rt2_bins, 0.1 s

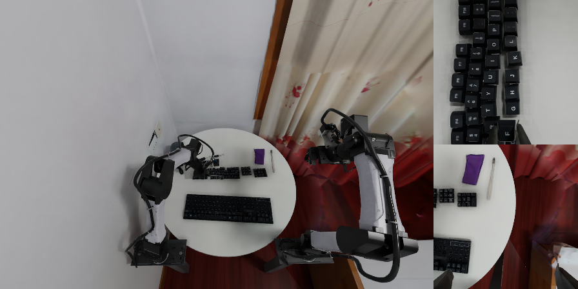R 275 -347 319, 46 2 -89, 3 -100 -1, 92. L 380 111 42, 2 -50 -87, -100 0 -3, 15. Camera -127 53 883, 65 1 -76, -1 -100 -2

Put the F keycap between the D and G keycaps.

0 128 128 128 128 128 128 0 128 128 126 128 130 128 225
